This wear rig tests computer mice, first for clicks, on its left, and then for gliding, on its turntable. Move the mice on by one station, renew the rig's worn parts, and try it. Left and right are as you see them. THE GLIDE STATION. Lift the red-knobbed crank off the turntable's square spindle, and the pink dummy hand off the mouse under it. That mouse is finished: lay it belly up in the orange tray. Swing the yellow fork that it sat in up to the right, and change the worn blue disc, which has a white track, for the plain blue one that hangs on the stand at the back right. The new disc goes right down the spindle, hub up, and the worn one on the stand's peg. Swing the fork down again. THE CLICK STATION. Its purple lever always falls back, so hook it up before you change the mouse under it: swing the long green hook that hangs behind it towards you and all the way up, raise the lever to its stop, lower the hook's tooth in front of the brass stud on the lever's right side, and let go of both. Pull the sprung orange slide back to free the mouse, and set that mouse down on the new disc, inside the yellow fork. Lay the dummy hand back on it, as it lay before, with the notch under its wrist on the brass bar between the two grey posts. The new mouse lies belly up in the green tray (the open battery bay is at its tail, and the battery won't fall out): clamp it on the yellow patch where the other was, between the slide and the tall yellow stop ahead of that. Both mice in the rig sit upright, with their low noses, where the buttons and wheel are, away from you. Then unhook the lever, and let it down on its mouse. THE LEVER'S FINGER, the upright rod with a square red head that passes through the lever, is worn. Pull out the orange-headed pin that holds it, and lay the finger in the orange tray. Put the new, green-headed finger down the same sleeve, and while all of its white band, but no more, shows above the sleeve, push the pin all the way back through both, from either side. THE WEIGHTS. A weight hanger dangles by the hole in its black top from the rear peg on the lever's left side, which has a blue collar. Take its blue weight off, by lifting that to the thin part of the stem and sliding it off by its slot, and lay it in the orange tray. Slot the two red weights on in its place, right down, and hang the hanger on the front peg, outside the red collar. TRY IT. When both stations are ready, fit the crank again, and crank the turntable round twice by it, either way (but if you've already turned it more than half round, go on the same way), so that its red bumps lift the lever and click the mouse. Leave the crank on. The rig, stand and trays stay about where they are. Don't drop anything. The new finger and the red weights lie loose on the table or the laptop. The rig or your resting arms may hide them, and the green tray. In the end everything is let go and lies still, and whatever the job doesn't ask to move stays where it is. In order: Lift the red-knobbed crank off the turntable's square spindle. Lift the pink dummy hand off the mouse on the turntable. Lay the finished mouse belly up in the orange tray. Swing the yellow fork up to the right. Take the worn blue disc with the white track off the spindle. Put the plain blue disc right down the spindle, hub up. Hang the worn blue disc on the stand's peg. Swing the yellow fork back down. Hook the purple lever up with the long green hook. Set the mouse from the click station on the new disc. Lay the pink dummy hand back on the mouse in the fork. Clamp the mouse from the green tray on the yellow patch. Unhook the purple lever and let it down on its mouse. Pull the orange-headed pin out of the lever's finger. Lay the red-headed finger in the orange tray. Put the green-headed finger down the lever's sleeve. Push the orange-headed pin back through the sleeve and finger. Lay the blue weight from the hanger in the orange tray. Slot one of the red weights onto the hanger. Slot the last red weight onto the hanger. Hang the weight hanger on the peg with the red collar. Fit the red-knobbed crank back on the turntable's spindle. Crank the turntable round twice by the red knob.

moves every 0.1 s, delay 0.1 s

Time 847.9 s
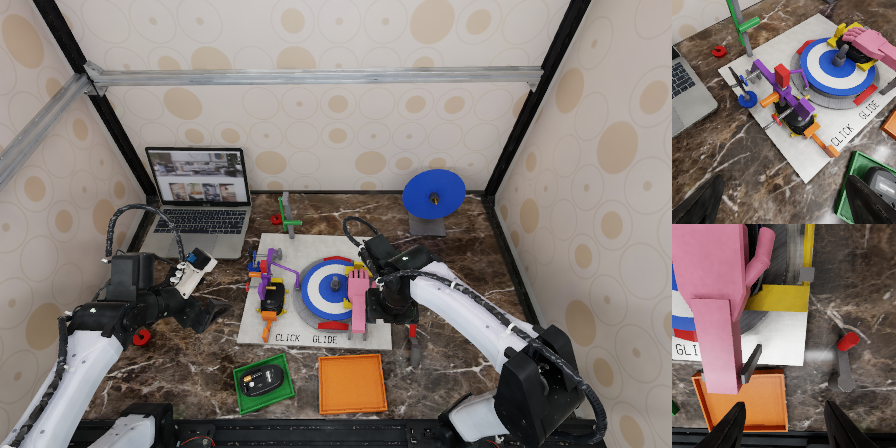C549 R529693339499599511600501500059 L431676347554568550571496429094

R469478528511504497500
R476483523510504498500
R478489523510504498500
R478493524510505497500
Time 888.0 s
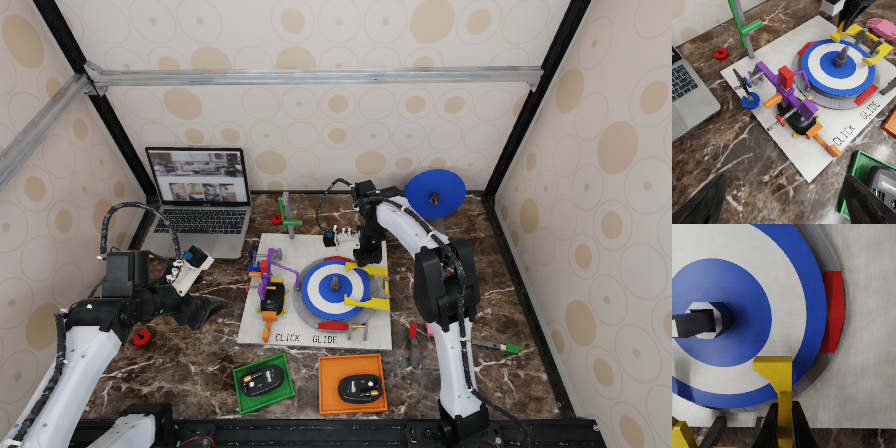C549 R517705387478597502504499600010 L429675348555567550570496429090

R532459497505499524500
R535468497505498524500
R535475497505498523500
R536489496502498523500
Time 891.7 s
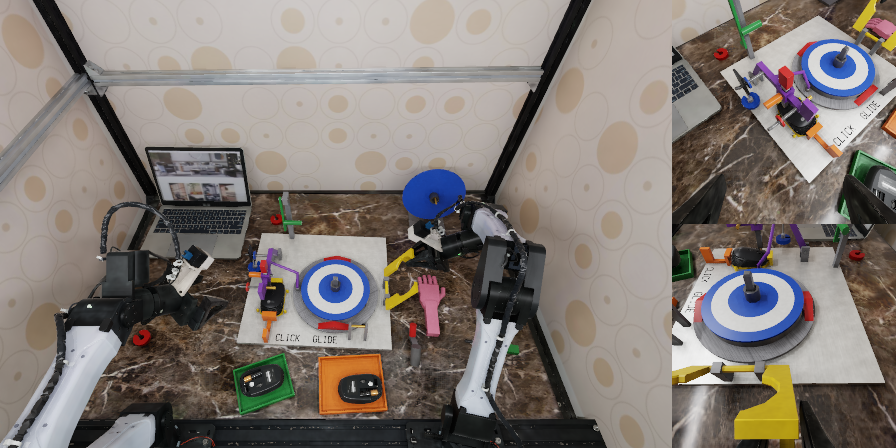C549 R544699386417556506506498600032 L429675348555567550570496429090

R495494501501501503500
R494493501501501504500
R494492501501501505500
R506485500500501504500
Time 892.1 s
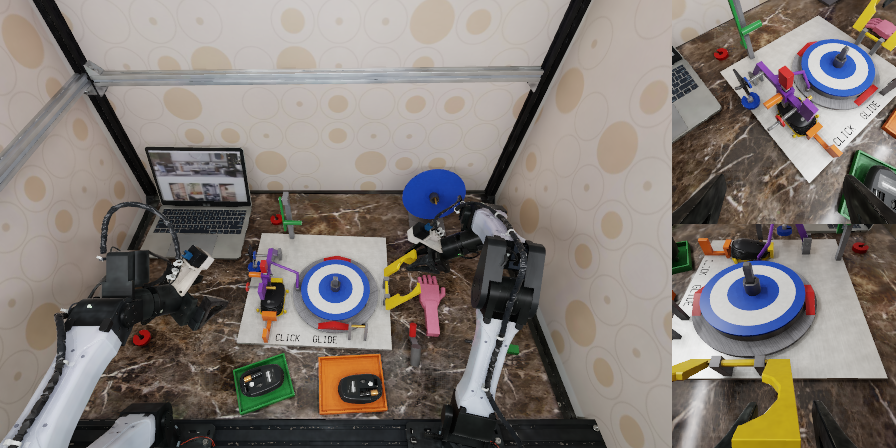C549 R545700386418558505505498600041 L429675348555567550570496429090

R518478499500500502500
R524467498503500500513
R523458497506500499513
R505450494509500498508
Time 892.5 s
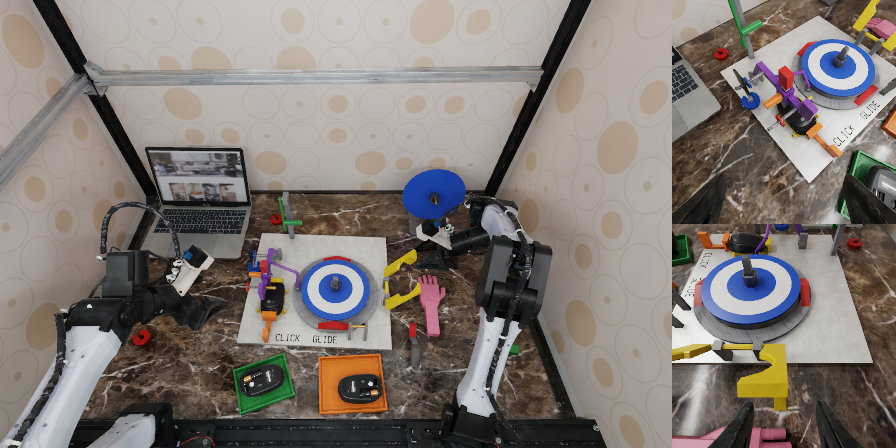C549 R552697387420560507506496600050 L429675348555567550570496429090

R491442494513501496500
R472440493513501491500
R457444491511502487500
R439460489503503482500
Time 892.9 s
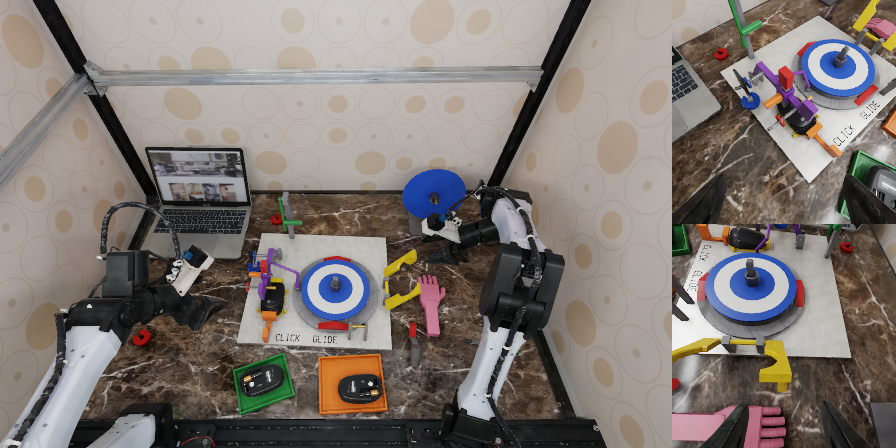C549 R553686385427567513504486599055 L429675348555567550570496429090

R430475489497505479500
R426487489492508476500
R426493488490510473500
R429497490492512472500
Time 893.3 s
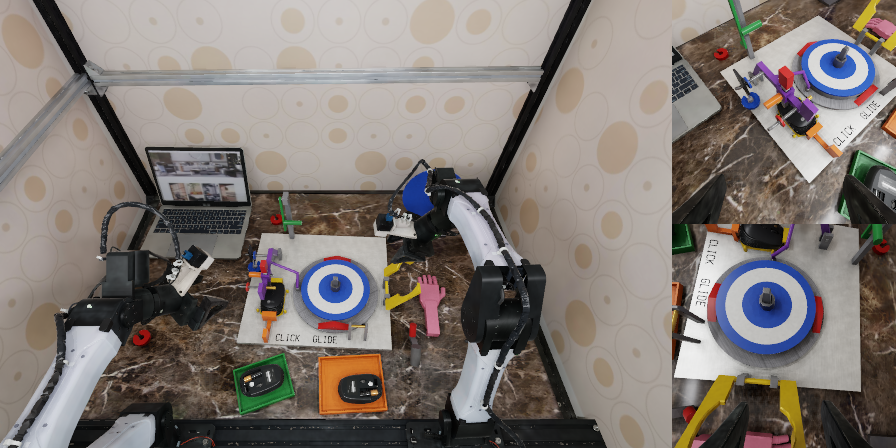C549 R530681380446584506495489599055 L429675348555567550570496429090

R430503491492513472500
R439523489492514473500
R448537487493513474500
R469541489496512481500
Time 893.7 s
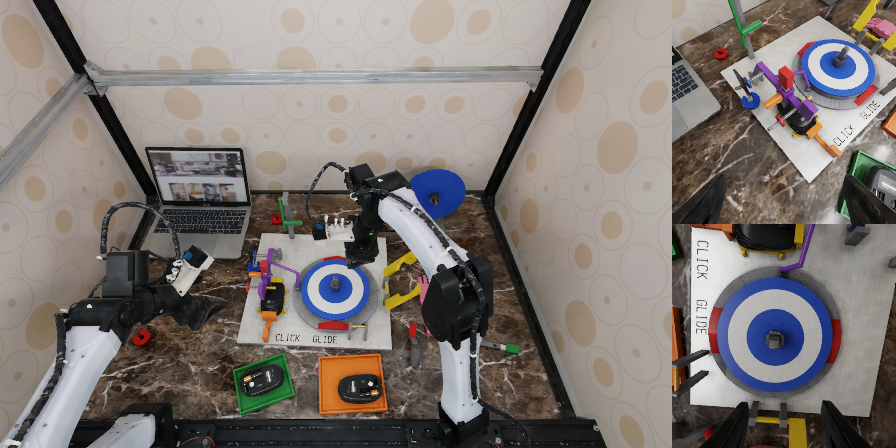C549 R506686376474597502494496600055 L429675348555567550570496429090

R483537495499510489500
R492531501502509497500
R495530505503507502500
R491528506503505505500
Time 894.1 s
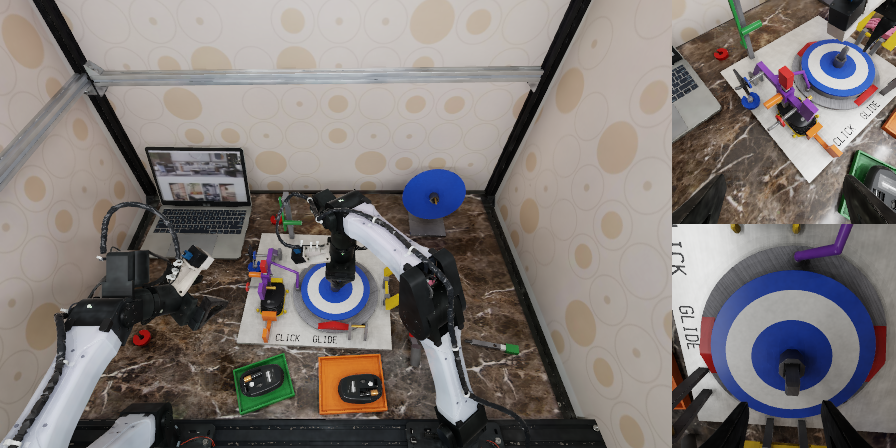C549 R503700372492600499499501600055 L429675348555567550570496429090

R488524506503504506500
R487521508504503507500
R487522506503503507500
R488515504502502507500
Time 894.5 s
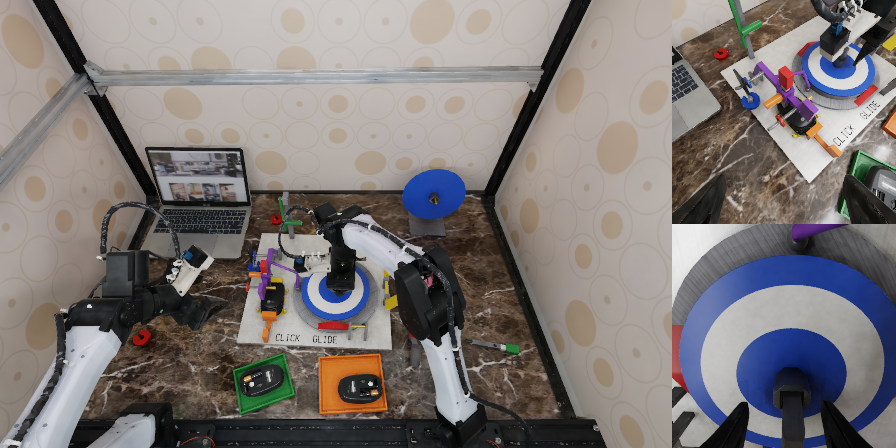C549 R503710373493600500500500600055 L429675348555567550570496429090

R488506504502502506500
R488498504502502507500
R489496503501502506500
R490496501500502506500
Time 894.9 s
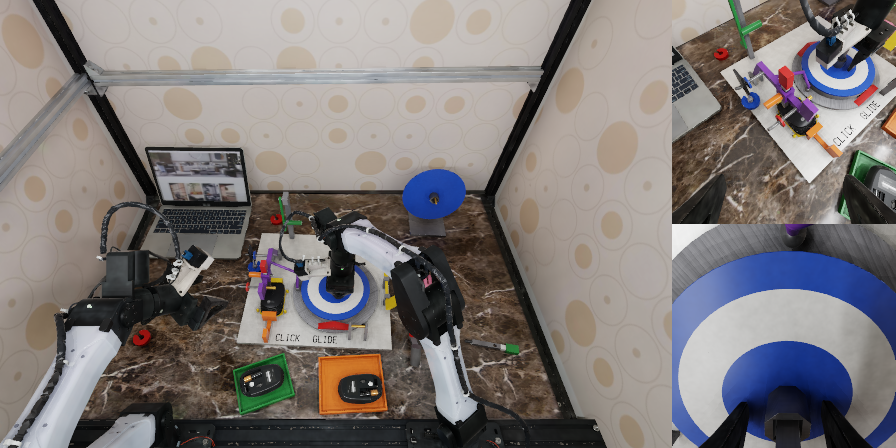C549 R503713373493600502501498600055 L429675348555567550570496429090

R491496500500502505500
R491496500500502505500
R491496500500502505500
R490496500500502506500
R490496500499502506500
R491496499499502505500
R491496499499502505500
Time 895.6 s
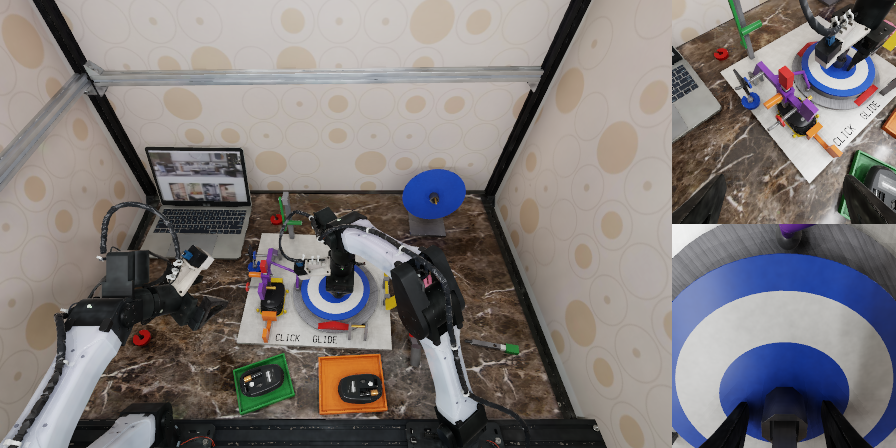C549 R502713374492600502501498600055 L429675348555567550570496429090

R491496499499502505500
R491496499499501505500
R491496499499501505500
R491496499499501505500
R491496499499501505500
R491496499499501505500
R491496499499501505500
R492496499500501505500
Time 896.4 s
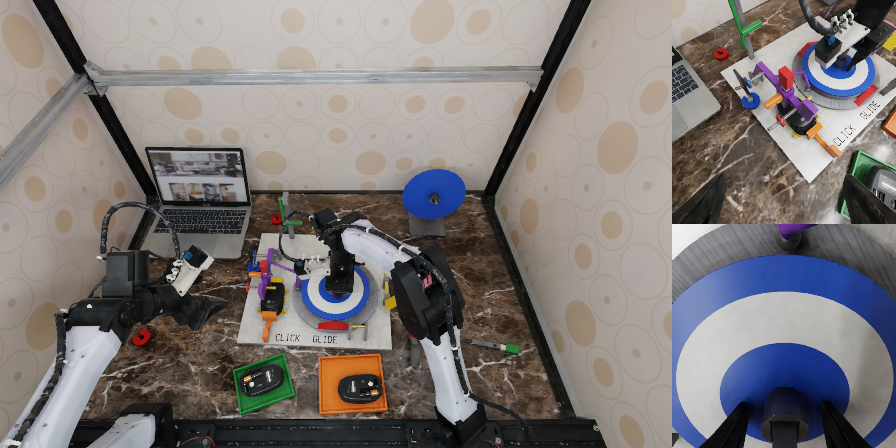C549 R502713374492600502502498600055 L429675348555567550570496429090

R493496500500501504500
R495497500500501503500
R497497500
R497497500
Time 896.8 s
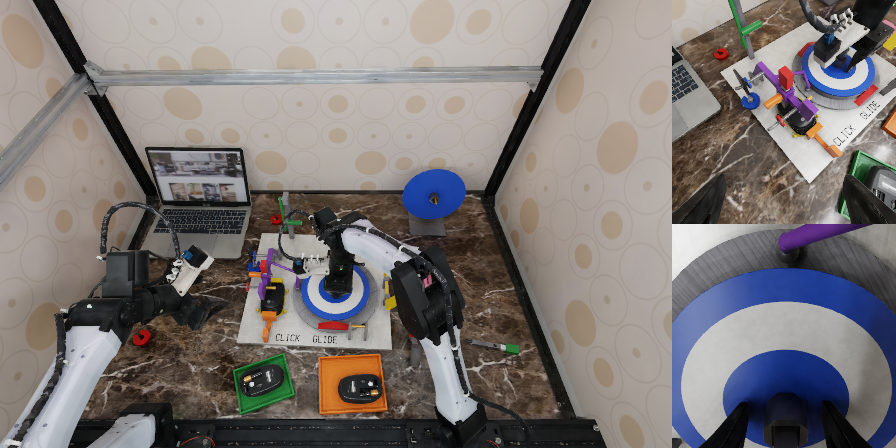C549 R501713374489599502503499600055 L429675348555567550570496429090

R497497500
R498497500
R498497501501500501460
R498497501501500501460
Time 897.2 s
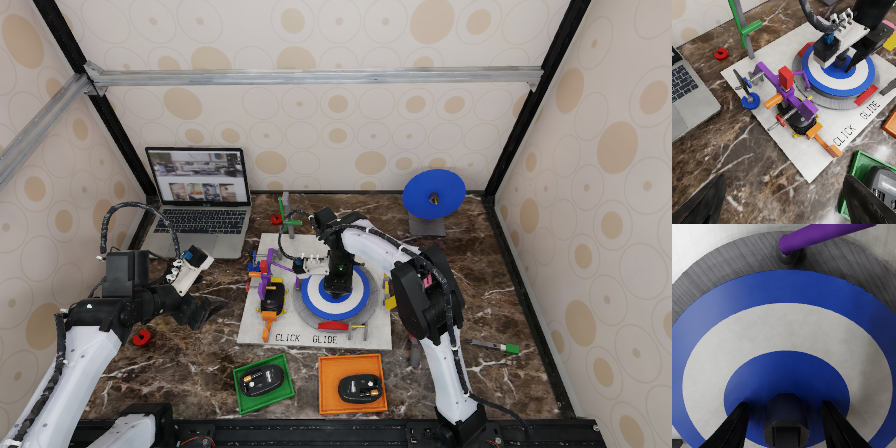C549 R501713373489599501503499600046 L429675348555567550570496429090

R498497500501500501463
R499497500500500501474
R499497500500500501474
R498497500501500501474
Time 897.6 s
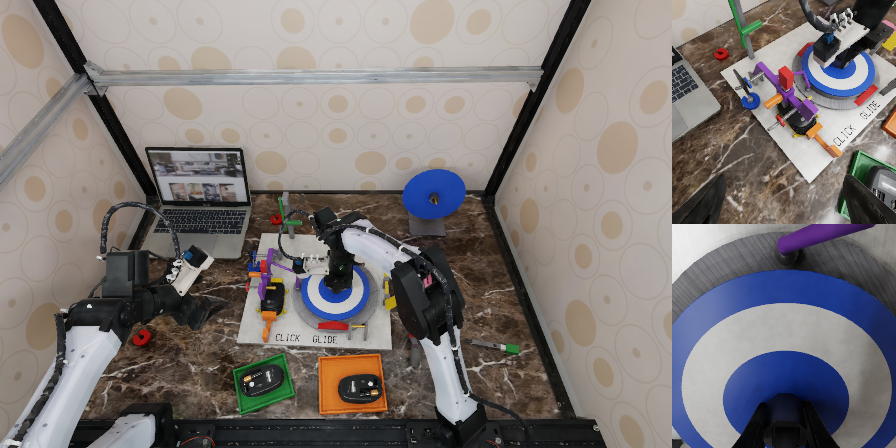C549 R501713374489599502503499600027 L429675348555567550570496429090

R498480500501499502490
R497463501502500502490
R498452501503500503490
R498446500503499503490
R500453498502500502490
R499455498501500501490
